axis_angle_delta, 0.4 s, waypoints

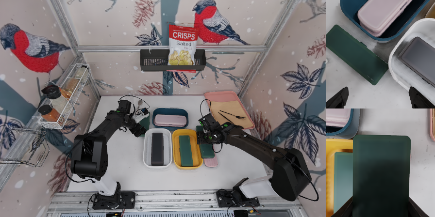R 279 -173 120, 37 2 -93, 1 -100 -2, 69. L 367 201 120, 32 -40 -86, -80 -60 -2, 89. Camera -128 74 882, 64 -1 -77, -2 -100 1

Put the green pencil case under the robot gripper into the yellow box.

right position: -1.1 8.8 0.8; rotation: -0.32 0.18 -0.93 1.9; gripper: 2.8
left position: -4.5 10.8 -1.1; rotation: 0.04 -0.06 1.00 32.9; gripper: 8.9
